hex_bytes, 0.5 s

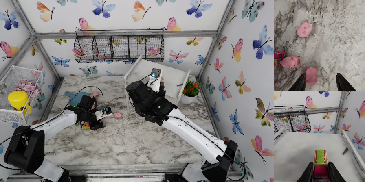R 98 500 455, 42 20 89, 91 -5 -42, 25. L -209 813 427, 40 88 24, 37 9 -93, 51. Camera 893, 0 77 63, 100 0 0

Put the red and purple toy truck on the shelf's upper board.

8008017FF8018017EDC038977AC82E8FB3D28166B3
